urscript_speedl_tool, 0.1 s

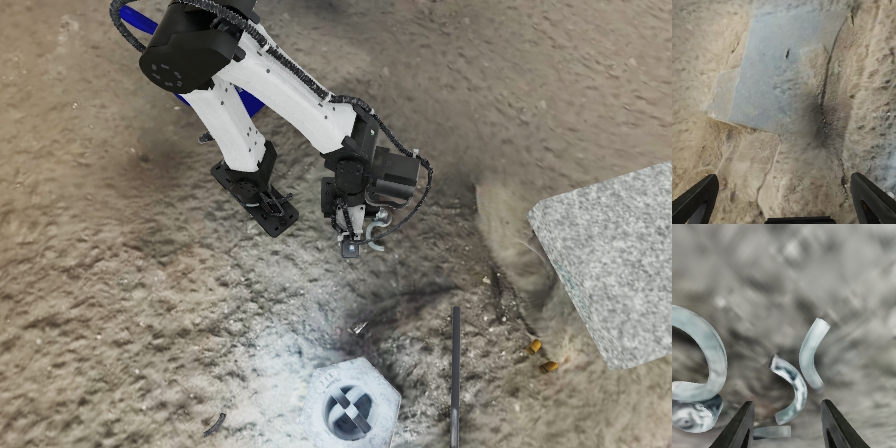R 26 758 341, -1 100 1, -100 -1 0, 46. L 219 464 -416, -34 89 -30, -68 -1 74, 94. Camera 772, 0 92 39, 100 0 0

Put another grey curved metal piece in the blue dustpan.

speedl(in_tool([-0.006, -0.011, -0.008, 0.00, 0.00, 0.00]), a=5) # right
rq_move(251) # right
speedl(in_tool([0.000, 0.000, 0.000, 0.00, 0.00, 0.00]), a=5) # left
rq_move(0) # left
